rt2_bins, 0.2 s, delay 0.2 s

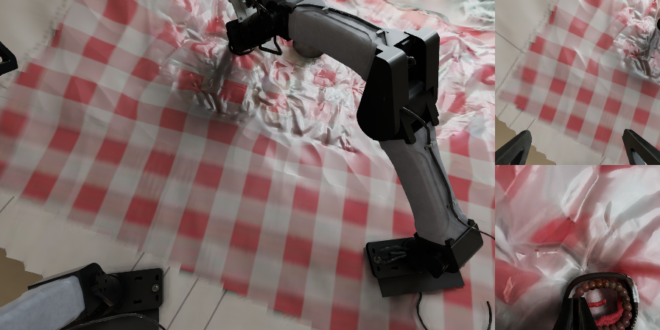R 577 14 30, 55 33 -77, 41 -91 -9, 7. L 277 351 309, 48 1 -88, 0 -100 -1, 92. Camera 48 73 547, 32 -9 -94, -11 -99 6

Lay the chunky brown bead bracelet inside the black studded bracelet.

0 127 128 128 127 128 128 201 128 128 128 128 128 128 0
